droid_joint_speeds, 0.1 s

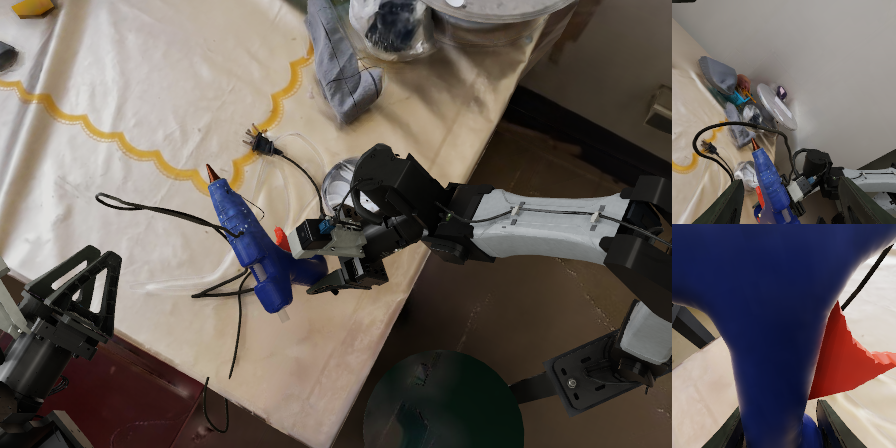R joints 40 102 52 8 -39 -24, 263 47 100, 4 85 -52, 99 -10 -9, 50. L joints 20 62 36 29 71 -54, 308 252 312, 62 -78 2, -49 -38 78, 70. Camera 42 103 1055, 27 -11 -96, -39 -92 0

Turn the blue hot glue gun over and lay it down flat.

[0.20, 0.13, 0.53, -0.99, 0.51, -0.05, 0.93, -0.01, 0.00, 0.02, -0.02, -0.01, 0.01, 0.24]
